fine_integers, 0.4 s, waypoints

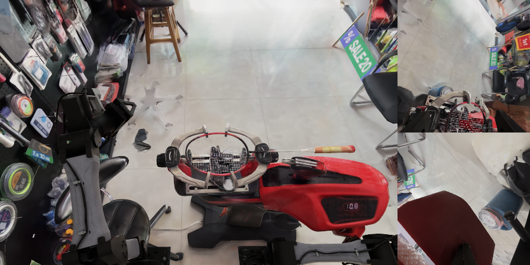R 96 -665 714, 62 -32 -71, -41 64 -64, 0. L 375 239 1321, 79 -33 -51, 18 -68 71, 69. Camera -90 4 1902, 55 1 -83, -1 -100 -2
9598,-66500,71429,-8641,23582,-7494,0,37474,23911,132118,21977,6623,10129,6903

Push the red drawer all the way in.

5523,-65112,73409,-9216,23288,-7564,1042,37469,23907,132130,21975,6612,10149,6926
